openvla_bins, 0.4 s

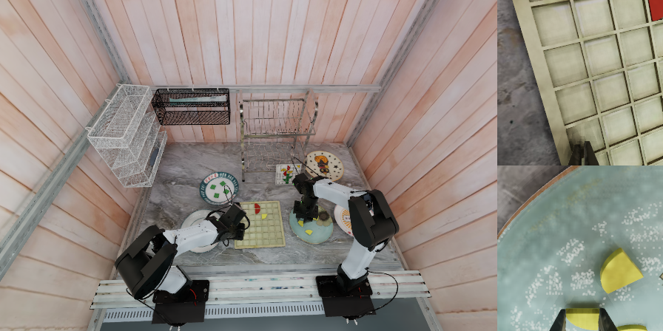R 239 249 915, -6 73 68, 97 21 -15, 24. L -47 288 886, 25 32 91, 96 4 -28, 2. Camera 892, 1 -62 -78

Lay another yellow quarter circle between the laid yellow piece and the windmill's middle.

73 105 115 150 112 113 35 128 128 128 128 128 128 5
